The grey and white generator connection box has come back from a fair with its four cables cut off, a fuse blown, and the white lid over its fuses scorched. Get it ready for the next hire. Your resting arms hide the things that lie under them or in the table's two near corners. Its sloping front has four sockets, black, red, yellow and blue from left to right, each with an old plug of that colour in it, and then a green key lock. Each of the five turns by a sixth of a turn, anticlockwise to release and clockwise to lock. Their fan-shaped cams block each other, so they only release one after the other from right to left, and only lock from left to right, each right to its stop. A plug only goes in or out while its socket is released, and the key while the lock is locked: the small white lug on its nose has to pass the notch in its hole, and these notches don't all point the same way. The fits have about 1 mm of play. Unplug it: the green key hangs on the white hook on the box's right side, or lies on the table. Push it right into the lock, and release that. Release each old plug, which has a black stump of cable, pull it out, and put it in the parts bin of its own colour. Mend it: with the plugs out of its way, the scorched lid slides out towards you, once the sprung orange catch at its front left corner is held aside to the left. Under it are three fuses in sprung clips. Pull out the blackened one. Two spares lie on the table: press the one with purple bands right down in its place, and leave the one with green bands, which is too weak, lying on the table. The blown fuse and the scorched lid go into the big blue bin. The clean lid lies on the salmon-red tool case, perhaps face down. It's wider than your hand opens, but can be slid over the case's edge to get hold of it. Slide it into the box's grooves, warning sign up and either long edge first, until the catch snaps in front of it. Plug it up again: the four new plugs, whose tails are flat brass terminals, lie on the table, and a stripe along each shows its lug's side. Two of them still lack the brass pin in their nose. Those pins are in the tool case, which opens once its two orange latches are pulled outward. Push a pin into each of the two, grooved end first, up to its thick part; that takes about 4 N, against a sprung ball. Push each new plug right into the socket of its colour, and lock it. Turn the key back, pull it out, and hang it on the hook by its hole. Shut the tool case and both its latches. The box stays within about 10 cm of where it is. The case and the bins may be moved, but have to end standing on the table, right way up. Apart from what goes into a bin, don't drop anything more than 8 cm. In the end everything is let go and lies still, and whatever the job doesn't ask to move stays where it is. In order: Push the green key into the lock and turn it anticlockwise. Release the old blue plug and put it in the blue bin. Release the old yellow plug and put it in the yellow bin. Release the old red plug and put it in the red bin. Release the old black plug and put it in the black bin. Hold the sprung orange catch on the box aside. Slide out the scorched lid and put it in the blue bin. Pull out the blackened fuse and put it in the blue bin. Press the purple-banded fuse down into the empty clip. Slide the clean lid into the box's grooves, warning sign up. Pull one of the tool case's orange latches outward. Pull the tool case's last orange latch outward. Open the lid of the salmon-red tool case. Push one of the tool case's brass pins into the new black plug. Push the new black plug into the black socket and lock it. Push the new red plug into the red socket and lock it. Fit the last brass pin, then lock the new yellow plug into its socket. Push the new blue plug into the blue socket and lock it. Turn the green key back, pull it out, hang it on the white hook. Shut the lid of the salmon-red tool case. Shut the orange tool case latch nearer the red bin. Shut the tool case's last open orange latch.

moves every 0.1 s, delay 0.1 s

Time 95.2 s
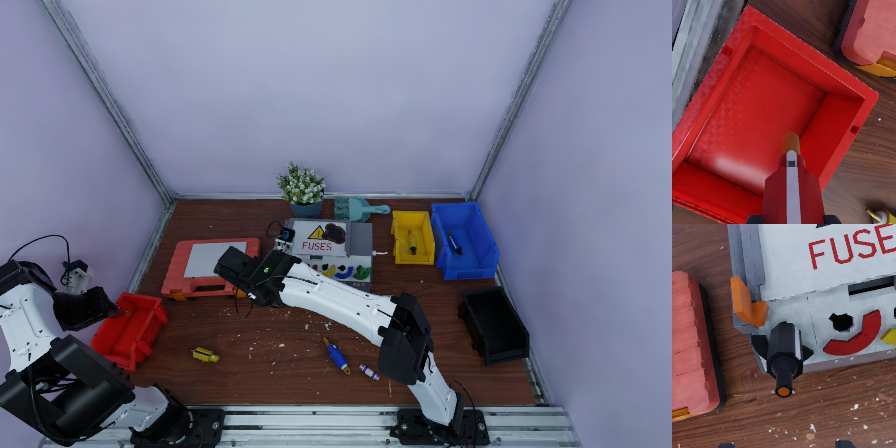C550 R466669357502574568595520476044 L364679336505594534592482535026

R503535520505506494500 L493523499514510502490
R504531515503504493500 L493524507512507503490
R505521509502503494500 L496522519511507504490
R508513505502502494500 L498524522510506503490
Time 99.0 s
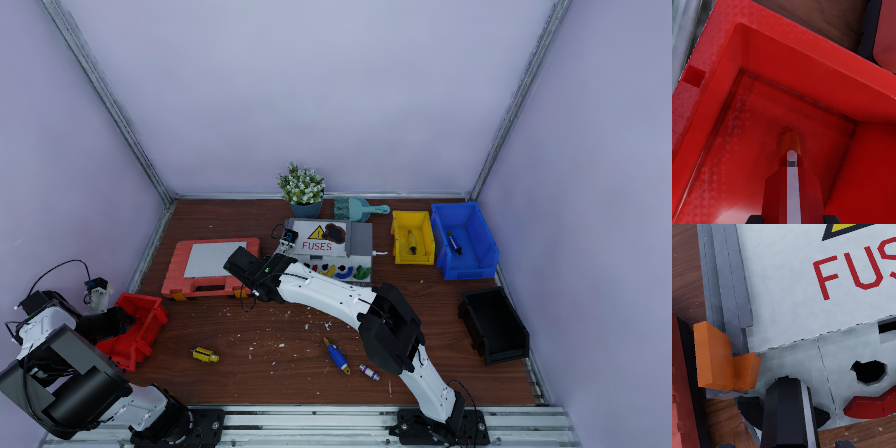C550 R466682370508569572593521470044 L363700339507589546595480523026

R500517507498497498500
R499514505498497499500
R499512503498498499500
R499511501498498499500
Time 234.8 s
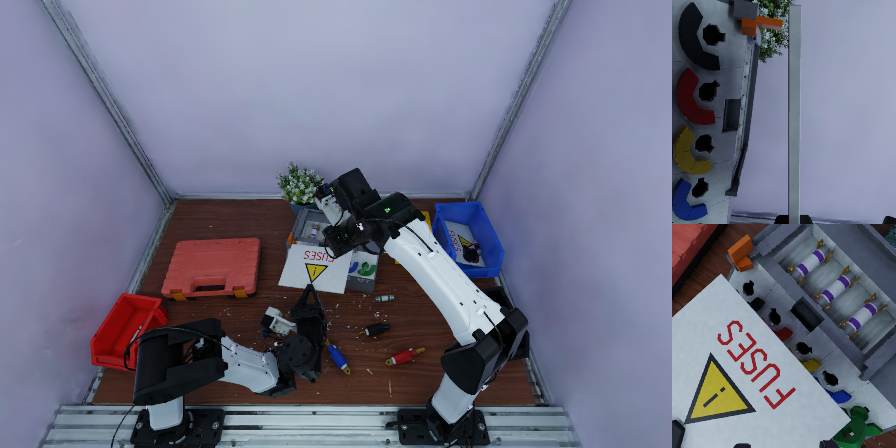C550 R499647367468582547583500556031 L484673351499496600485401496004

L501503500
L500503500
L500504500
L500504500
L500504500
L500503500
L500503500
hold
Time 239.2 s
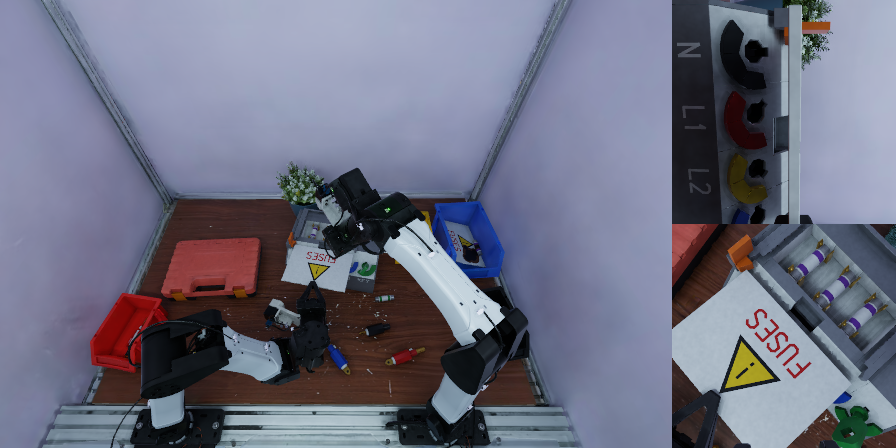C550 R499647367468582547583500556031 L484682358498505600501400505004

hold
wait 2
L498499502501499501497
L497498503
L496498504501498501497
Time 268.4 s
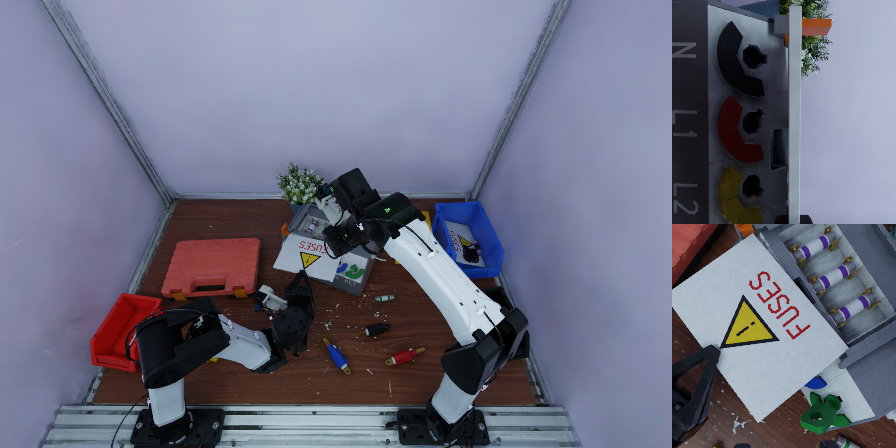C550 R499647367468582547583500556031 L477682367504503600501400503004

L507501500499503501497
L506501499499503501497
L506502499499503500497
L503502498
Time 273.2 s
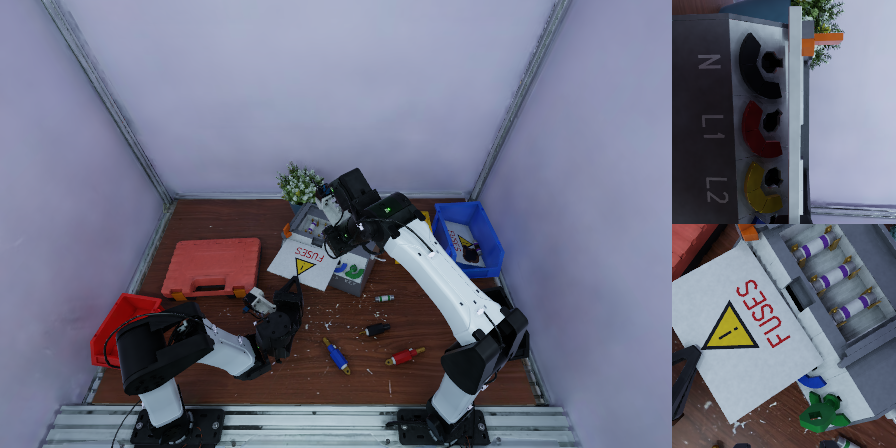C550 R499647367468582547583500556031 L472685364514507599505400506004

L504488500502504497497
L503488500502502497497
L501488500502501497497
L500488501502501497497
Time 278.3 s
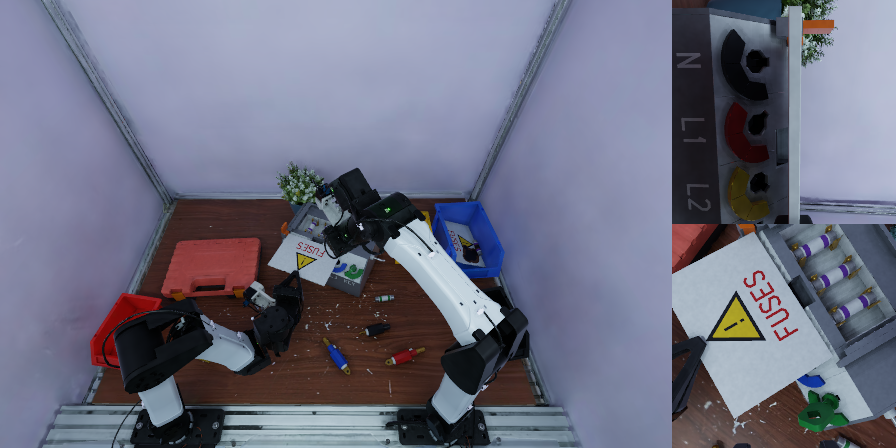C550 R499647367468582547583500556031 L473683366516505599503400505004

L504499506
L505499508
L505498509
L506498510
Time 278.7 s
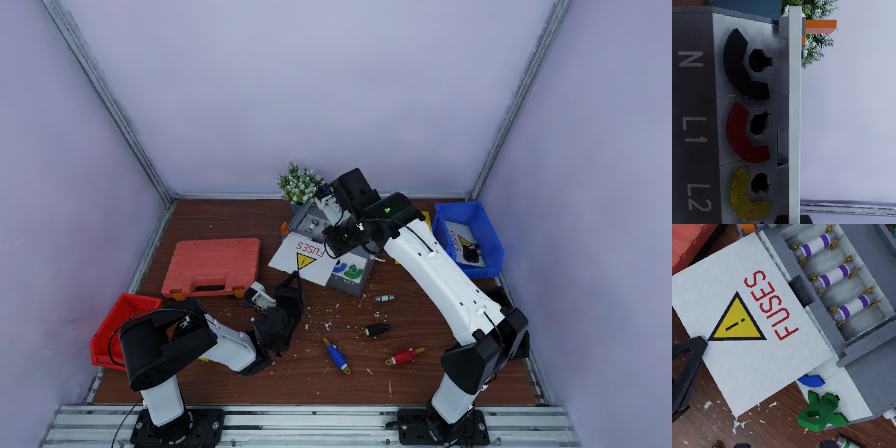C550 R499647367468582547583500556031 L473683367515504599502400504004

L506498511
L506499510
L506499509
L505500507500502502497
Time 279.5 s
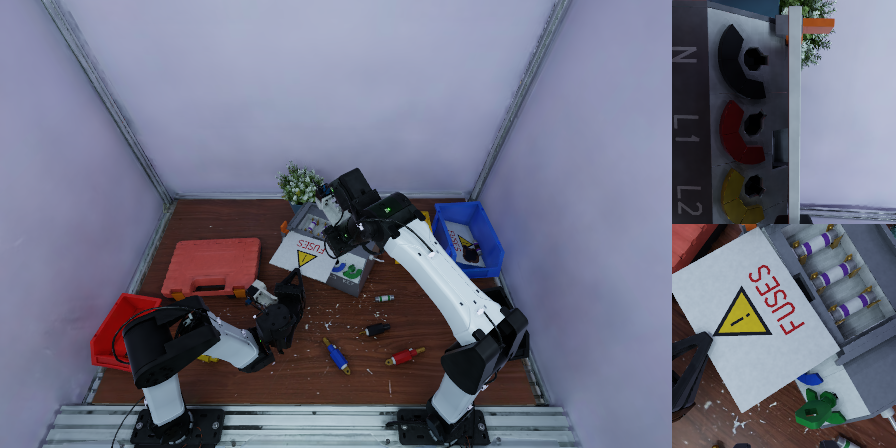C550 R499647367468582547583500556031 L473682369514503599501400503004

L504501503500503502497
L505501502500503501497
L505501500
L505501498
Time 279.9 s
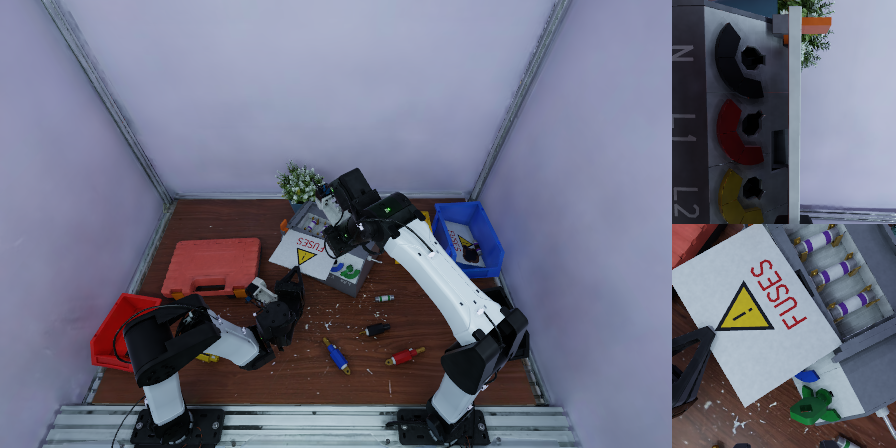C550 R499647367468582547583500556031 L473682370514503599502400503004

L505501498
L505501498
L504501498
L504501498
L504501498
L504501498
L504501498
L504501498
L504501498
L504501498
L503501498
L502501499
hold
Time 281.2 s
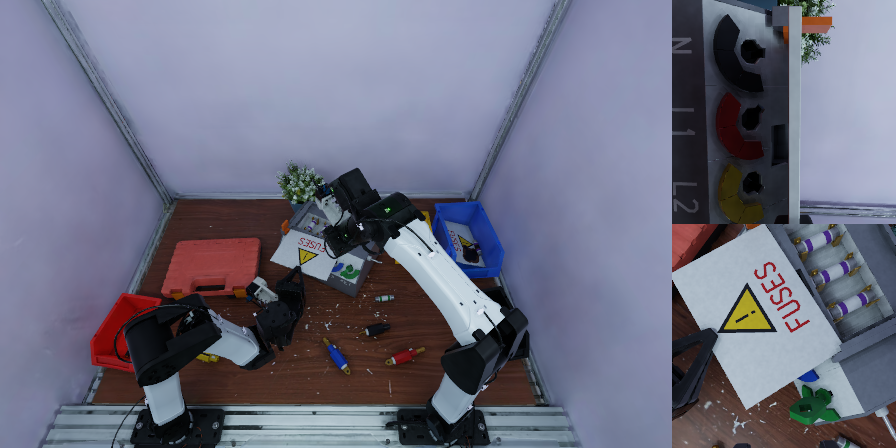C550 R499647367468582547583500556031 L474682370516503599502400503004

hold
L498500495
L497498491
L495498491
L494497489
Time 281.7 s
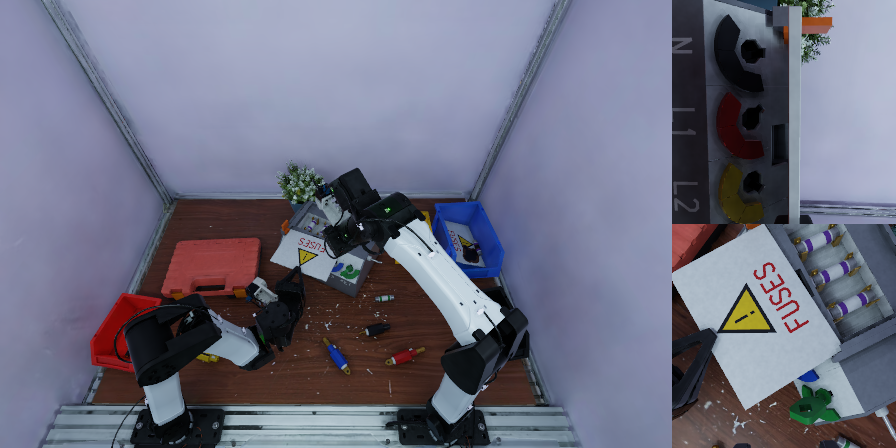C550 R499647367468582547583500556031 L474682370516503599502400503004

L494496488
L493495487
L493495488
L493493489
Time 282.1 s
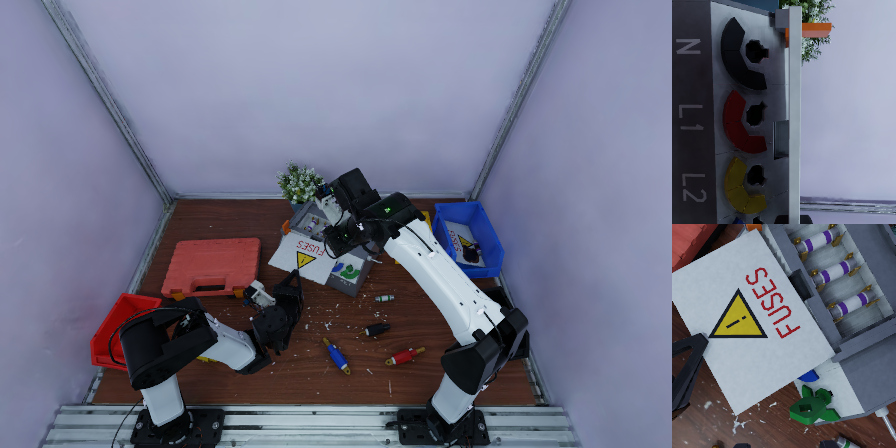C550 R499647367468582547583500556031 L473683367517504599502400503004

L492490490
L492488493502498498497
L492486496503497498497
L493484499503496497497
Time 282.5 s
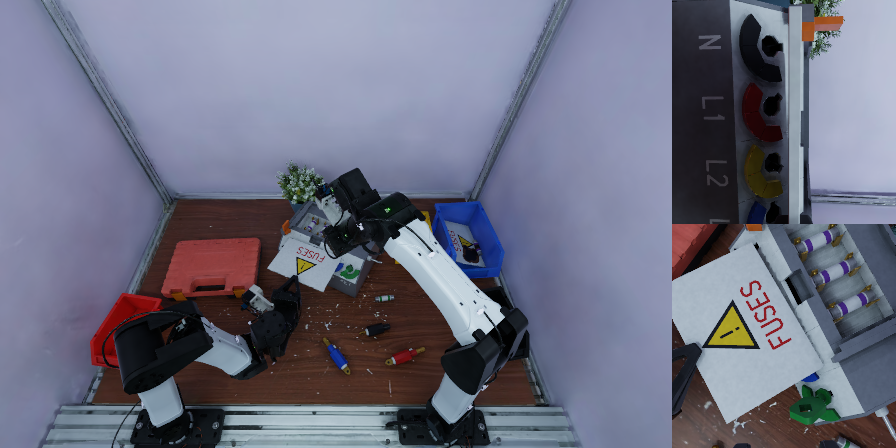C550 R499647367468582547583500556031 L472685364519506598505400506004

L494484499503496496497
L494484499503496496497
L494484499503496496497
L494485500503497496497
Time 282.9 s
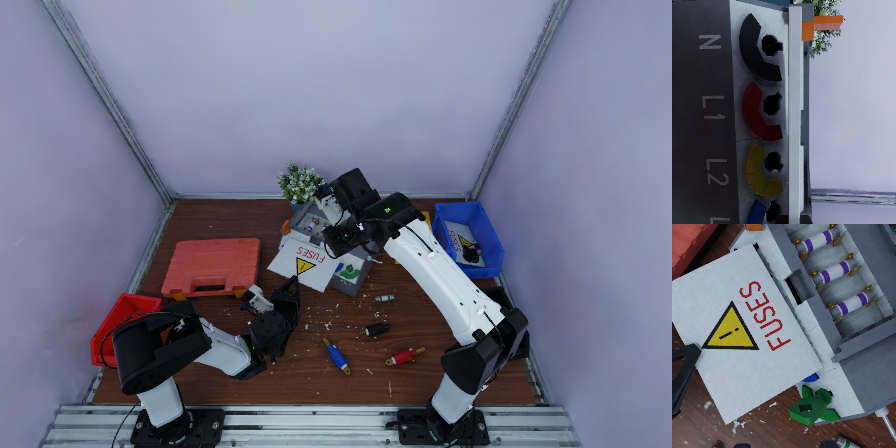C550 R499647367468582547583500556031 L472684364519506598505400505004

L494489500503497497497
L495494500502497498497
L497497501
L499497501
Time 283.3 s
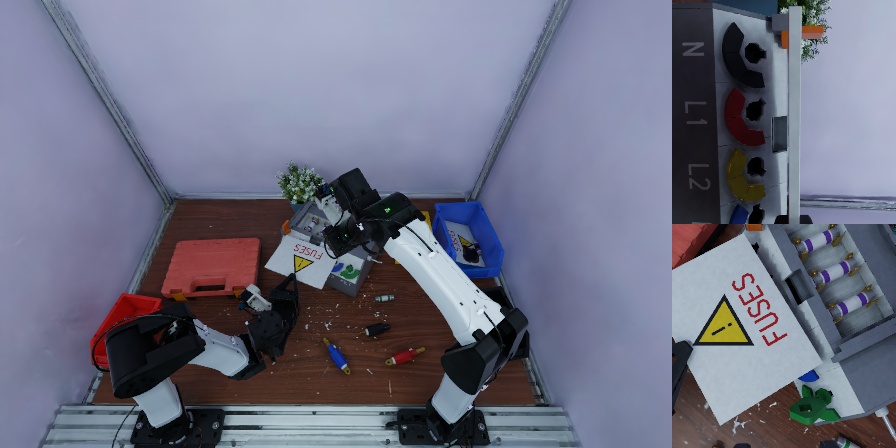C550 R499647367468582547583500556031 L471681364516504599503400504004

L500498500
hold
hold
hold
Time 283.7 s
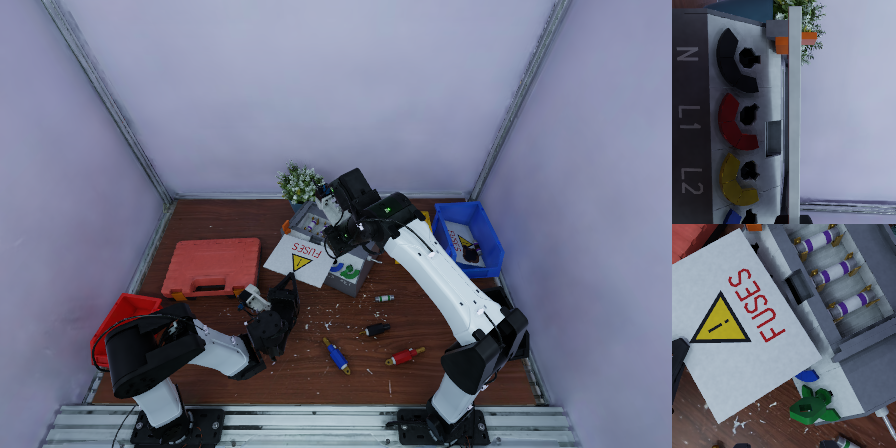C550 R499647367468582547583500556031 L470680364515503599501400502004

L501502500
L501502500
L501503500
L501503500
L501503500
L501503500
L501502500
L501502500
hold
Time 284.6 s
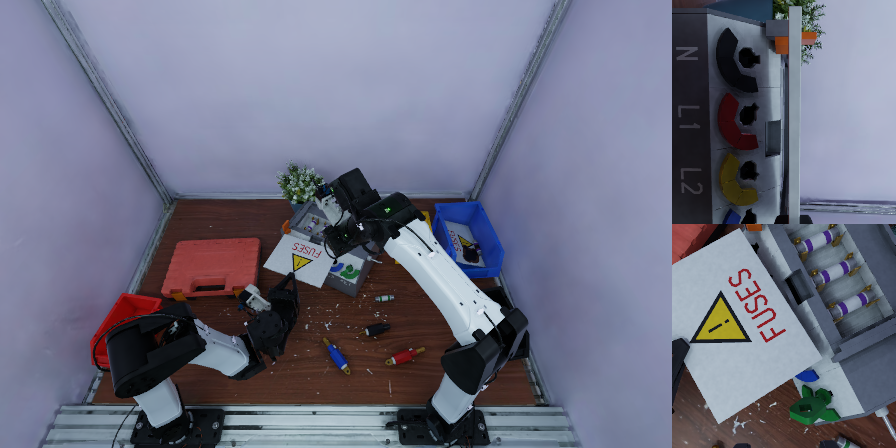C550 R499647367468582547583500556031 L470680364515503599501400502004

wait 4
L499500503499502501497
L498501505499504501497
L498502506499506501497
L497501507499507501497
L498500507499507500497
L499498506499508500497
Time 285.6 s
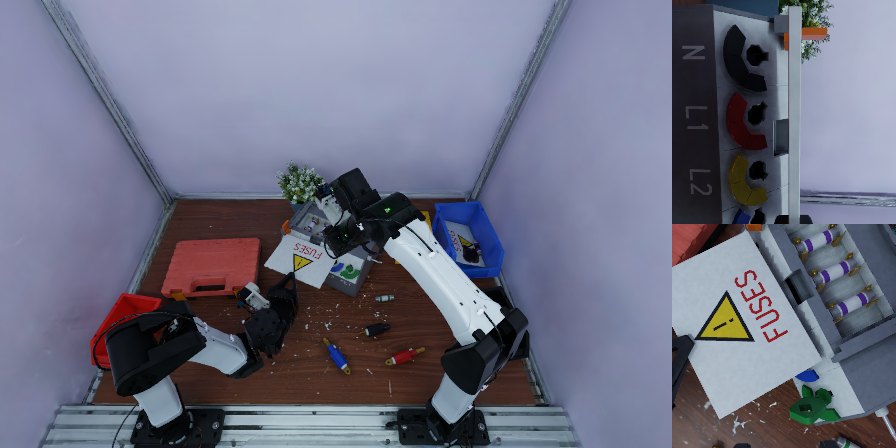C550 R499647367468582547583500556031 L470682365520504598503400504004

L500496504500506499497
L500495502500504499497
L501493500
L500493500
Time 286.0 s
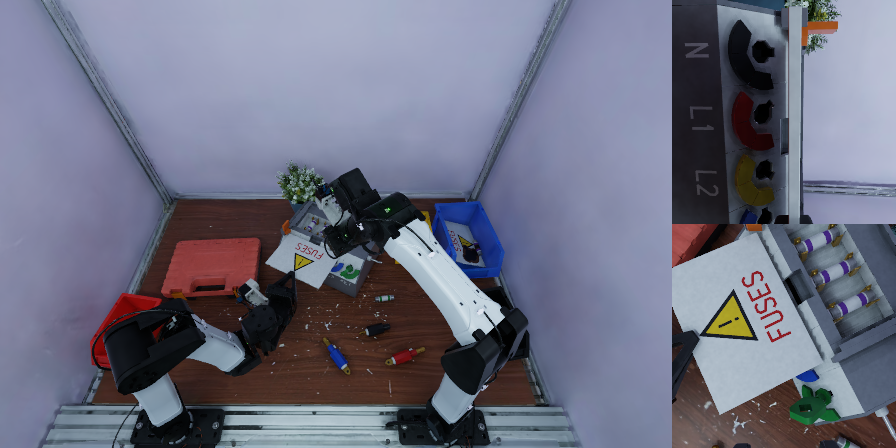C550 R499647367468582547583500556031 L470683366525506597504400505004

L499493501
L498493501
L498493501
L498495501
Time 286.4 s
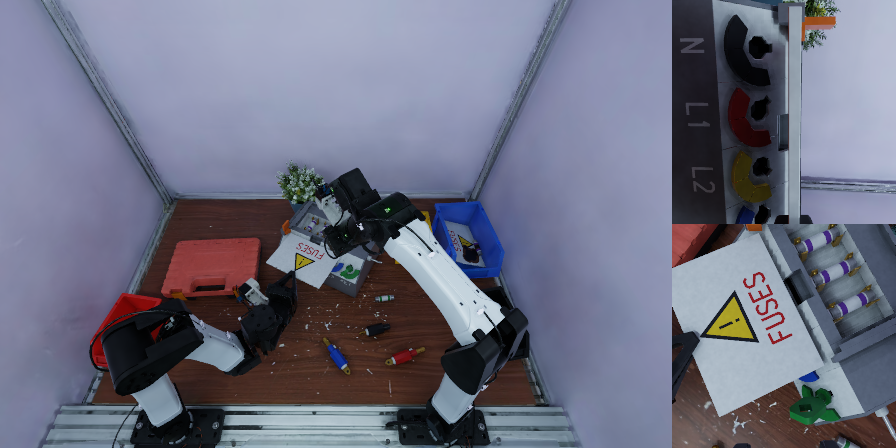C550 R499647367468582547583500556031 L471682366526505597503400504004

hold
hold
hold
hold
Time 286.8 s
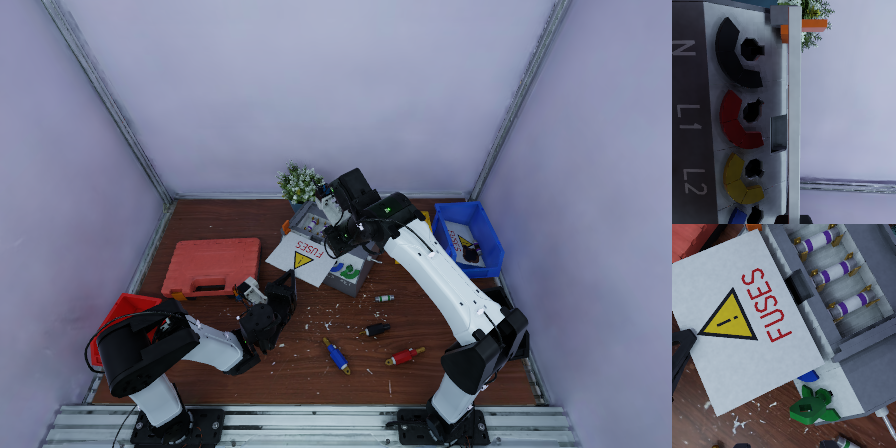C550 R499647367468582547583500556031 L470681367526505597503400504004

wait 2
L498500502
L497500504500498500497
L497500504
L498500504
L498500505500497500497
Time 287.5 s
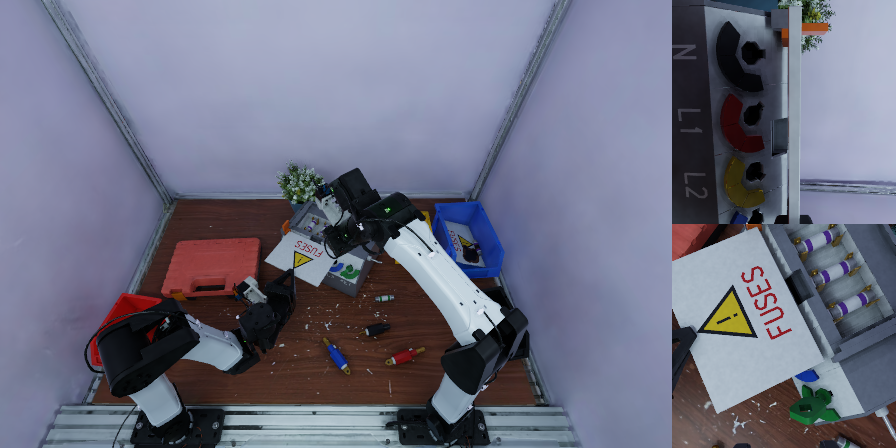C550 R499647367468582547583500556031 L470681367525505597503400504004

L498500506500497500497
L498500506500497500497
L498500506500497500497
L498500506500497500497
L498500506500497500497
L498500506500497500497
L498500505500497499497
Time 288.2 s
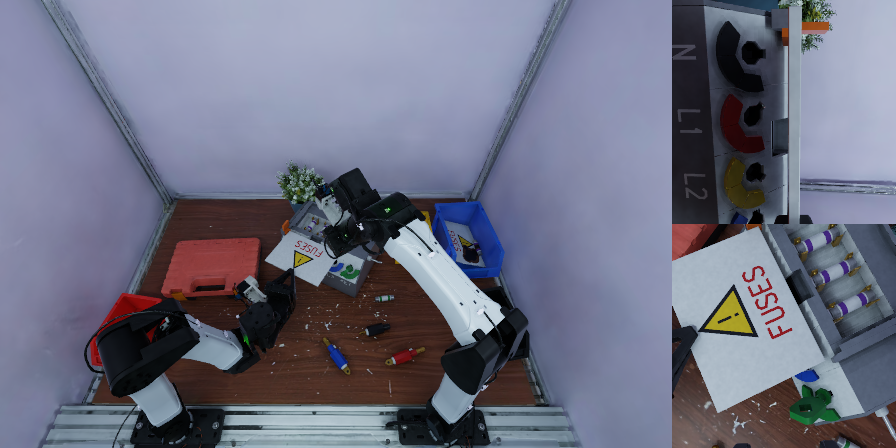C550 R499647367468582547583500556031 L470681368526505597503400504004

L498500504
L497501502
L496501501
L496501501
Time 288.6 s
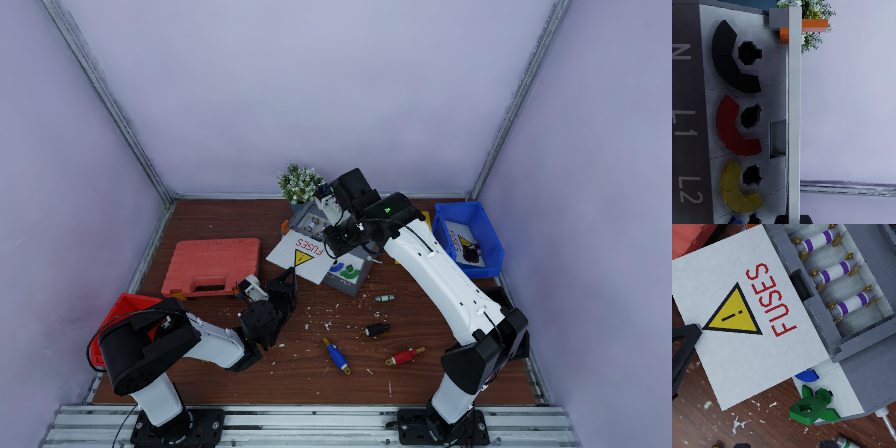C550 R499647367468582547583500556031 L470681368525505597503400504004

L496501501
L496501500
L497500500
L497500500
L497500500
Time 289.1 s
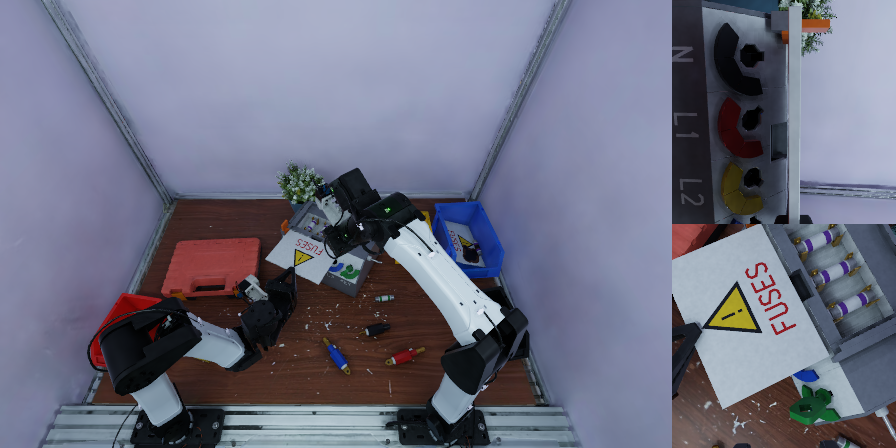C550 R499647367468582547583500556032 L470681369524505597502400505004

L497500500
L498500500
L498500500
hold
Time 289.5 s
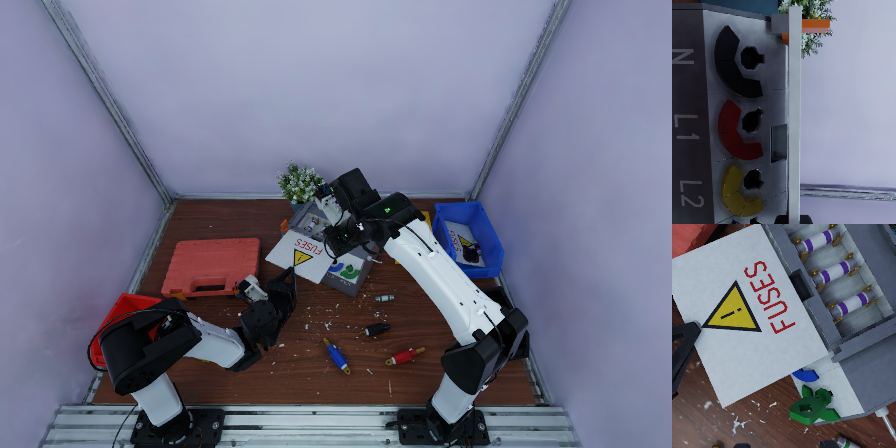C550 R499647367468582547583500556032 L470681369524505597502400505004

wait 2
L499500501
L500500502
L501501503
L502501504
L503501505
L503501505
L503501505
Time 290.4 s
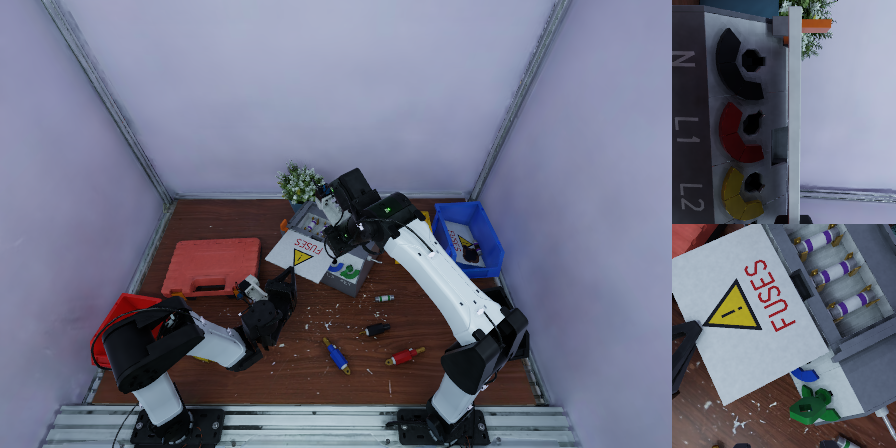C550 R499647367468582547583500556032 L470682369523505597502400504004

L503502505
L503503504
L503504505
L504503505
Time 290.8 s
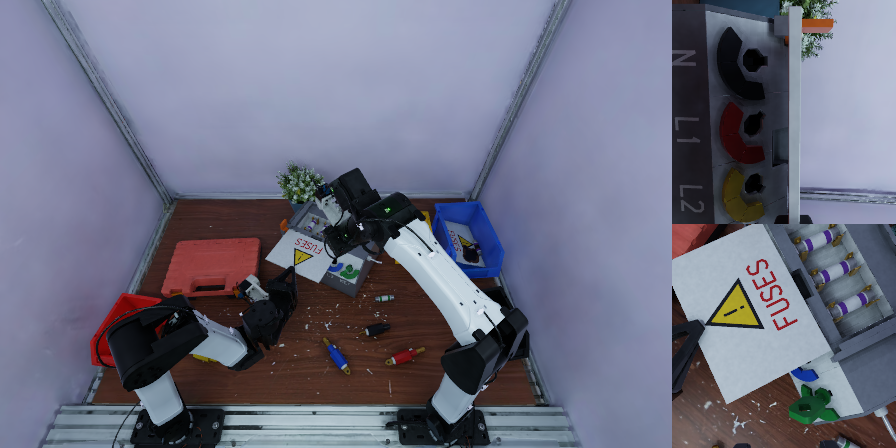C550 R499647367468582547583500556032 L470682370523504597501400504004

L504503506500501502497
L505503507
L506503507
L506502506499502502497
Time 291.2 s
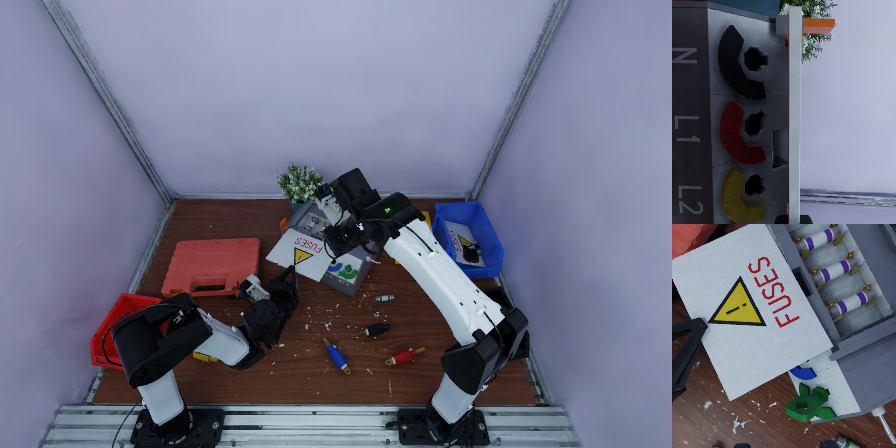C550 R499647367468582547583500556032 L470683371522503598500400503004

L506502504499502503497
L506502503499503503497
L506502503499503503497
L506502503499503503497
L506502503499503503497
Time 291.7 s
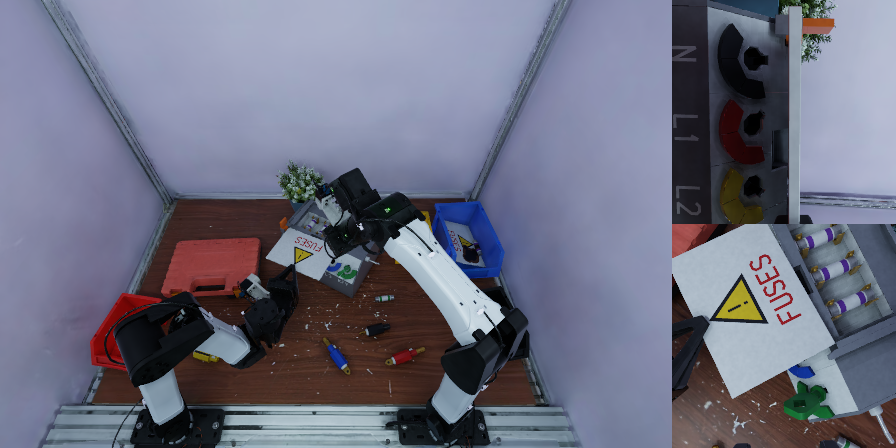C550 R499647367468582547583500556032 L470682371521503598500400503004

L506503502499503503497
L506503500499503502497
L506503499499503501497
L505503498499503501497
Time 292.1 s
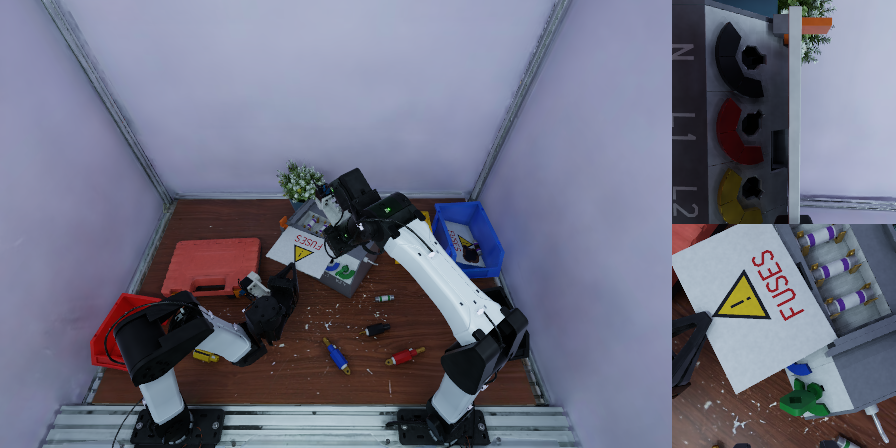C550 R499647367468582547583500556032 L470682373521503598502400503004

L505503498499503501497
L505503498
L505503498
L504503498
L504503498
L504503498
L504503498
L504503498
L500500500500500500497
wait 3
L498499496
L497498491
L497498491
L493497489
L489497489
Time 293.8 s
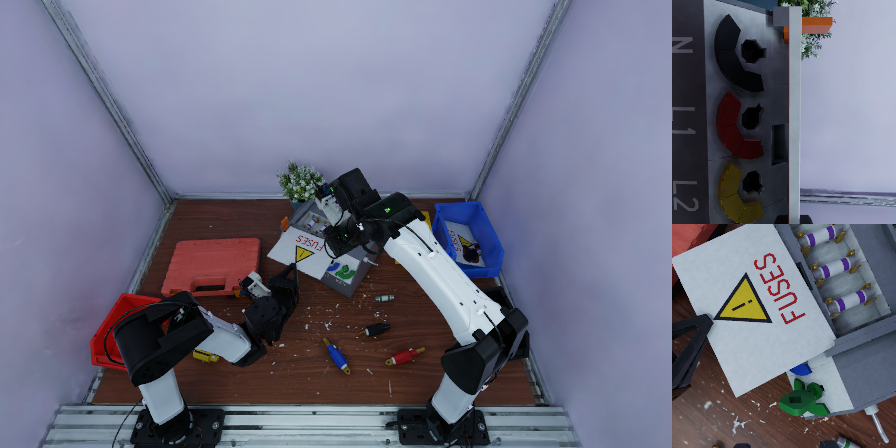C550 R499647367468582547583500556032 L471682372523503597502400503004

L487496487
L487495487
L487495486500497499497
L487494487501497499497
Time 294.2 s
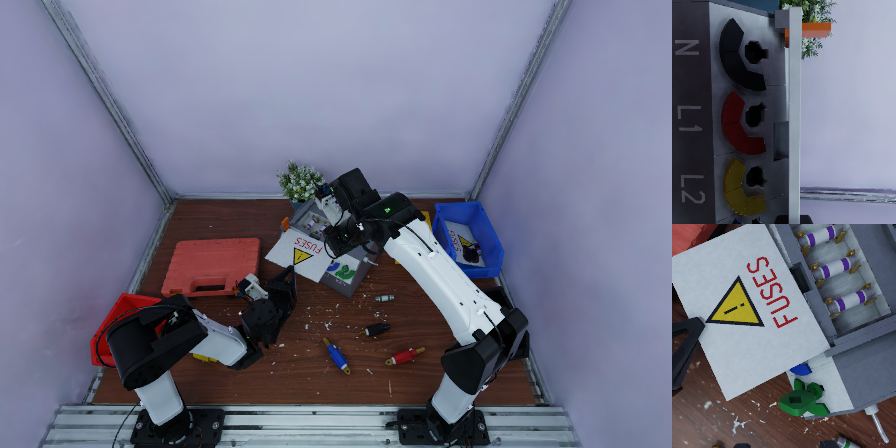C550 R499647367468582547583500556032 L469682370523505597503400504004

L488493490501496499497
L489490493502496498497
L490489495503496497497
L491489496503496497497
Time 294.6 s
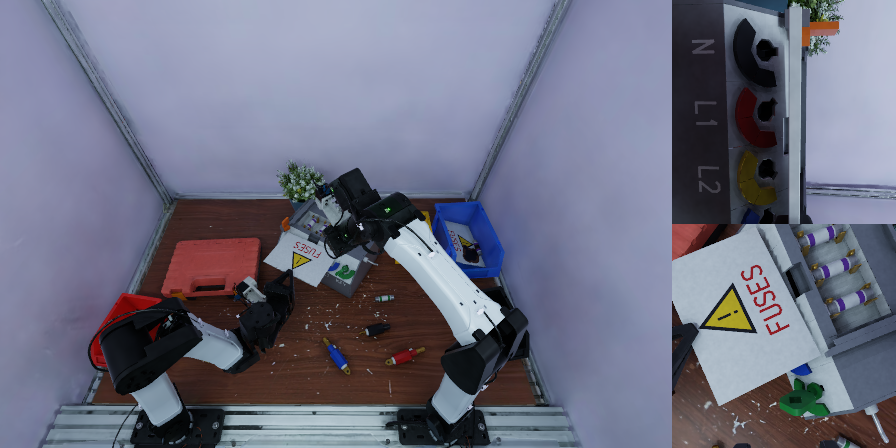C550 R499647367468582547583500556032 L469684368524507597505400506004

L491489496503495496497
L491489496503496496497
L492488497503496496497
L493487500504496496497
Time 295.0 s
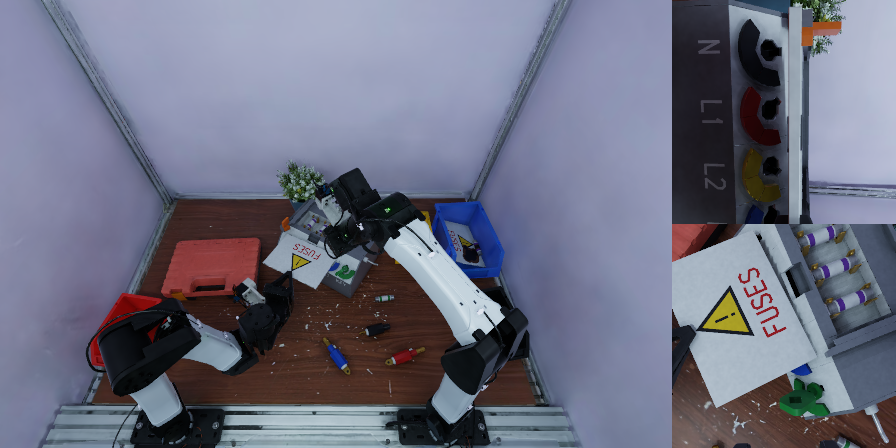C550 R499647367468582547583500556032 L468684367524507597506400506004

L496488501504497496497
L498492501503498497497
L499494500502499497497
L501496500
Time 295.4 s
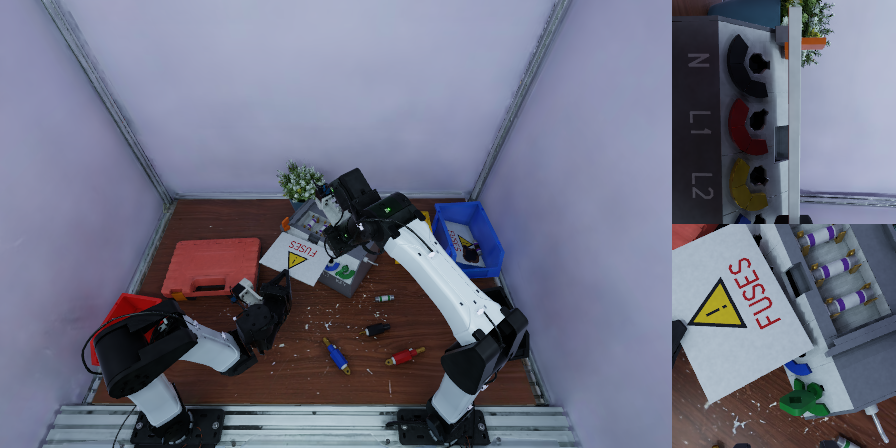C550 R499647367468582547583500556032 L466682367521505598503400504004

L501498500
hold
hold
hold
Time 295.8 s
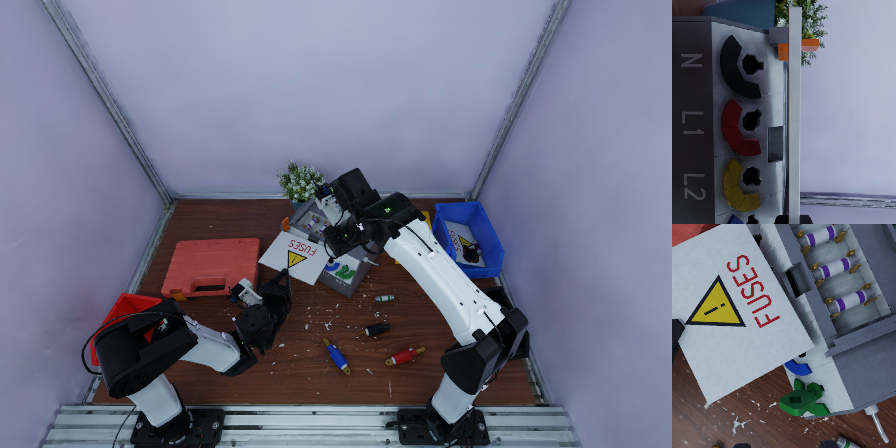C550 R499647367468582547583500556032 L466681367520503598502400503004

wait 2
L500502503500504501497
L500502506499507501497
L501503505499507501497
L500504505499509502497
L502505504499511502497
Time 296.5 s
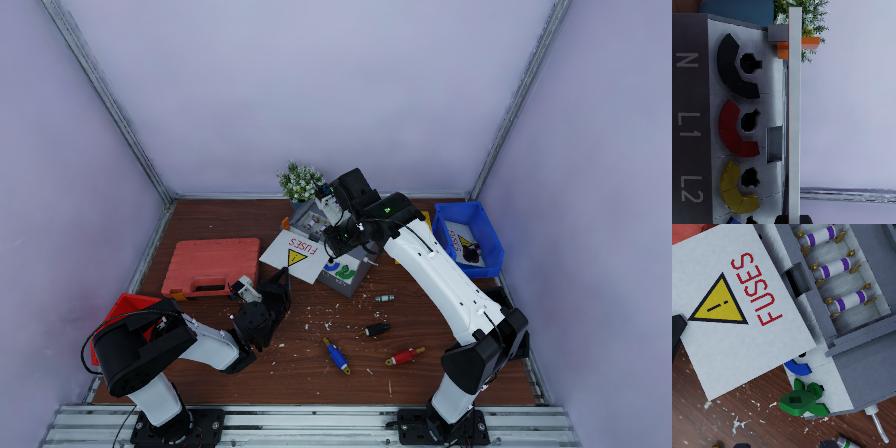C550 R499647367468582547583500556032 L466681368524503597502400503004

L502504503499509502497
L504501501500507501497
L507501500500506501497
L507500499500506501497
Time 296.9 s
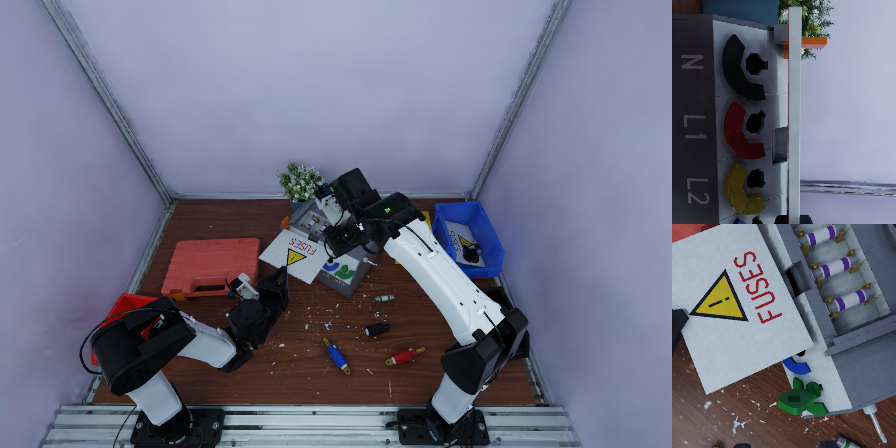C550 R499647367468582547583500556032 L465682369527504596502400504004

L507500499500506501497
L507500499500506501497
L507500499500506501497
L507501498500505501497
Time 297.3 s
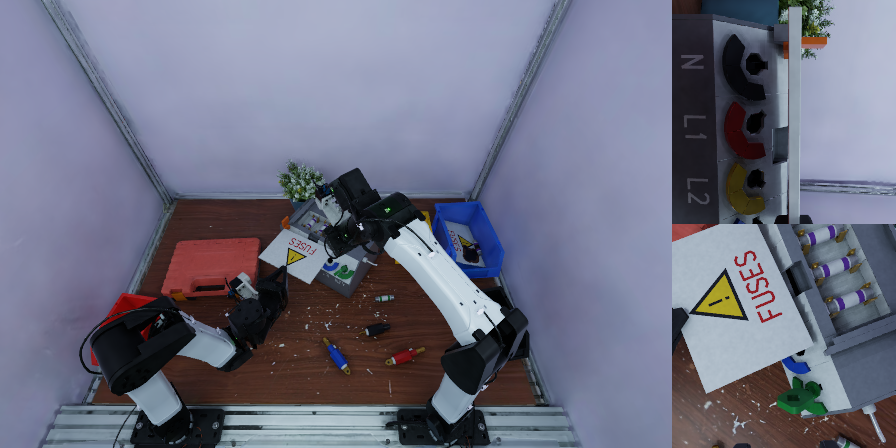C550 R499647367468582547583500556032 L465682370528504596502400504004

L508500498500505501497
L507500498500504501497
L506500498500503500497
L505500498500503500497
